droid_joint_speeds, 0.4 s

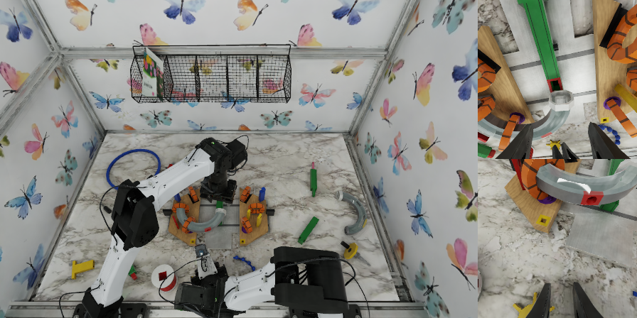R joints 86 107 48 -7 46 55, 139 40 35, 73 25 -63, 34 -94 2, 25. L joints -43 130 124 -84 1 -31, 319 4 119, -1 1 -100, -22 -98 0, 58. Camera -122 -60 883, 63 0 -78, 0 -100 0

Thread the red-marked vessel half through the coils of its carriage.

[0.00, 0.00, 0.00, 0.00, 0.00, 0.00, 0.73, 0.00, -0.03, -0.15, 0.13, 0.00, -0.02, 0.38]
